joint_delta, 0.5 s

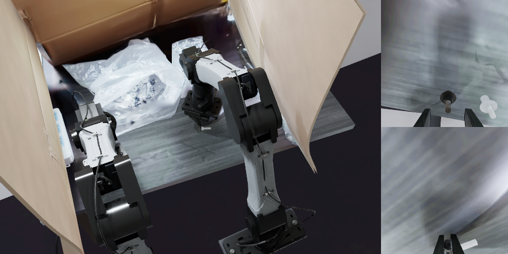R joints -1 119 83 -58 -2 42, 364 -148 14, -7 4 -100, -68 -73 2, 8. L joints -2 98 63 -53 -1 -10, 296 140 42, 2 1 -100, 13 -99 -1, 35. Camera -188 130 1048, 46 -20 -86, -41 -91 0

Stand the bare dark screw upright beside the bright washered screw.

R478479554428429504492 L557400502493656544489
